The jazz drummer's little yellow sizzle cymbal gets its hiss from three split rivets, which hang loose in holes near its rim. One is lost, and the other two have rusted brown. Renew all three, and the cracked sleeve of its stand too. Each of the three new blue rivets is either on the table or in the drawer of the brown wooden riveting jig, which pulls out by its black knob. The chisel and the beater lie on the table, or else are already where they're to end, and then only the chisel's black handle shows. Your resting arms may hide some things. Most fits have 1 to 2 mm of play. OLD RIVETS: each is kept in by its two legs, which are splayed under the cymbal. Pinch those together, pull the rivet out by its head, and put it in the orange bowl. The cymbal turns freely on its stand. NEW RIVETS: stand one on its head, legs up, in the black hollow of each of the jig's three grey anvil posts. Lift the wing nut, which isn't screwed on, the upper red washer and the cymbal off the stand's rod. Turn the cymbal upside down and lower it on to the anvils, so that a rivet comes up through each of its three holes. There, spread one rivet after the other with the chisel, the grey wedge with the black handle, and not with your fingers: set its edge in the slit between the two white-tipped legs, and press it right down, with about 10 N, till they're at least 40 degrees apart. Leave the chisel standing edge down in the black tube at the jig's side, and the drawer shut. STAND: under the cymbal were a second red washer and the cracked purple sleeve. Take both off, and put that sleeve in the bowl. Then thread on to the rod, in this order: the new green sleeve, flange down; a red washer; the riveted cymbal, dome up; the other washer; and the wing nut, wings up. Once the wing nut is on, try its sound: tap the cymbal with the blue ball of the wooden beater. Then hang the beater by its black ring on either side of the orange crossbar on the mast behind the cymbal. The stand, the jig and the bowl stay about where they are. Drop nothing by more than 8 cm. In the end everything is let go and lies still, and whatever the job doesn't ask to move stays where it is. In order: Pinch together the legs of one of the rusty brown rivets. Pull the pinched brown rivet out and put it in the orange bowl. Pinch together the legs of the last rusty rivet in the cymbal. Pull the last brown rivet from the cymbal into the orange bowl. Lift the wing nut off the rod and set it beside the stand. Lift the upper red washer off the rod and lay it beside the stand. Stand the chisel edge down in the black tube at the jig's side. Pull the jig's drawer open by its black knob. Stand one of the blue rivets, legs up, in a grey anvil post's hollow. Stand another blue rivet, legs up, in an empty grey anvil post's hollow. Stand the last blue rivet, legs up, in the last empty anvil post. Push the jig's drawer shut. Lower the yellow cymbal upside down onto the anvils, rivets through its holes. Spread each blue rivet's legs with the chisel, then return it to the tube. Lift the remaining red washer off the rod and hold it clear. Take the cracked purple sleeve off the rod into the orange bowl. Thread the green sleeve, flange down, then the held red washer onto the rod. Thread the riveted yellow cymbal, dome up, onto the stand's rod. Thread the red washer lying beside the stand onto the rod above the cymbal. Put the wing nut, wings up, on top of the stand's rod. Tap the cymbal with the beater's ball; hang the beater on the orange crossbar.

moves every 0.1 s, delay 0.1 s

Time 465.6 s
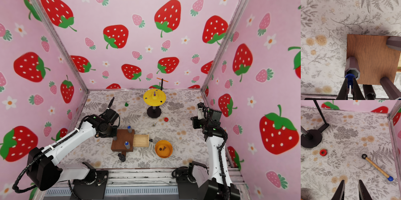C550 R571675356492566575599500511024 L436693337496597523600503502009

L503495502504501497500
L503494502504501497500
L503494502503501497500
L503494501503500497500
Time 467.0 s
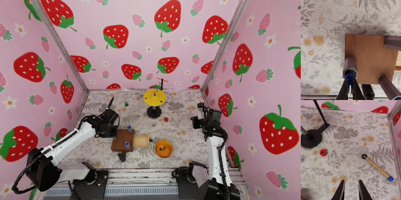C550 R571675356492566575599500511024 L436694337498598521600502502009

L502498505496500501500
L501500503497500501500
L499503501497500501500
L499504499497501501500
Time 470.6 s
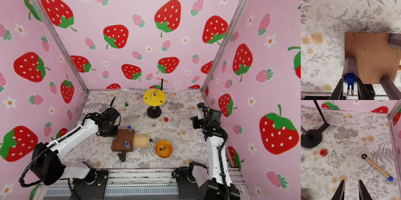C550 R571675356492566575599500511024 L437693337498599516600502501023

L502466495
L506471492498503501500
L510476491496507502500
L516485491495511502500
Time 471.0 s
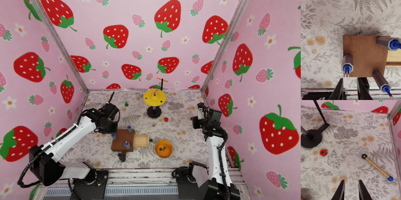C550 R571675356492566575599500511024 L439684338500598519600500499023

L520495492493514502500
L523504493492516502500
L526507494492518501500
L529507496493519500500
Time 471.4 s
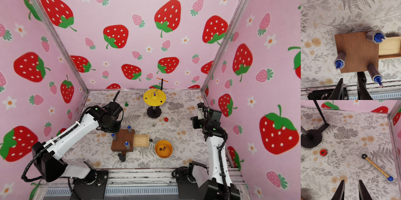C550 R571675356492566575599500511024 L446681337501599515599502484023

L531507496493520499500
L536510497493523499494
L540513497492525499494
L543516497492527498494
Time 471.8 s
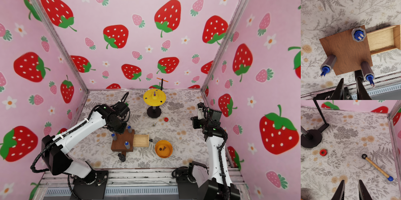C550 R571675356492566575599500511024 L455684336503600509593500463018

L544517497492527498500
L544518497493528497500
L546518498493528497500
L546519498493528496494
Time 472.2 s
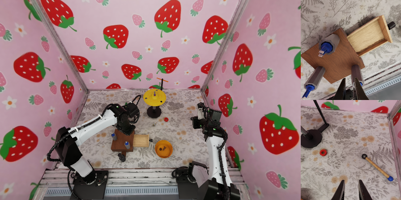C550 R571675356492566575599500511024 L465689336504600502582498443015

L546520498493528497494
L545521497492528497500
L544521496492528497500
L543522494492528497500
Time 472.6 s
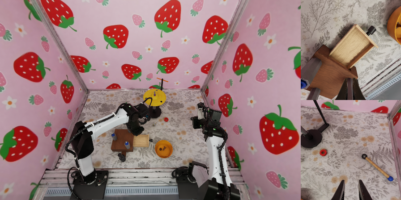C550 R571675356492566575599500511024 L481695338506600495561492421009

L542523492491529498500
L541524491491529499500
L540525490490529499500
L537525489489528500500
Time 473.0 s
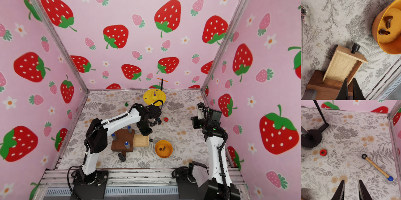C550 R571675356492566575599500511024 L493701339507599490540488409009

L535525488489528501500
L533526487489529501500
L530528485488529502500
L515537484489522503500
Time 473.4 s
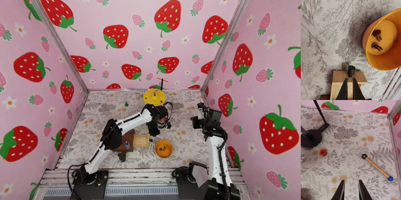C550 R571675356492566575599500511024 L507707340506599484514484402009

L500545485490514504500
L489538484491508505500
L496525490494504502500
L503512494496502499500
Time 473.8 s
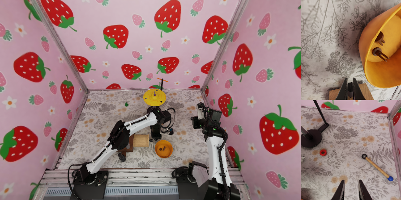C550 R571675356492566575599500511024 L508717337499598478500478402009

L493509497497502497500
L481510499498503497500
L468507499498502498500
L468496503499501496500
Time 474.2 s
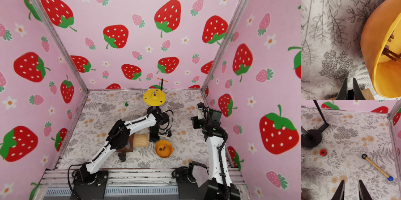C550 R571675356492566575599500511024 L503722336497597476498476403009

L467492503500501496500
L466494501499501497500
L475497499
L477498498
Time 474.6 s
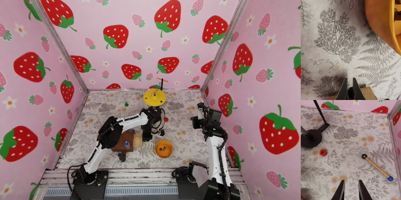C550 R571675356492566575599500511024 L492721337500597477498477403009

L479499497
L477499495
L478498496498500501500
L481498496
